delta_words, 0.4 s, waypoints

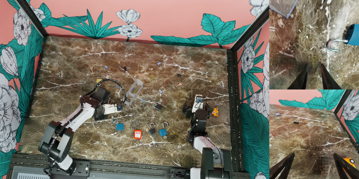R 332 1165 289, 19 52 83, 98 -11 -16, 97. L -161 1207 244, 14 99 3, 13 1 -99, 32. Camera 1226, 0 95 30, 100 0 0

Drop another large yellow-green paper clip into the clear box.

R right 0 tipaway 0 L down 9 near 1 tipnear 1 tipleft 1 close 1
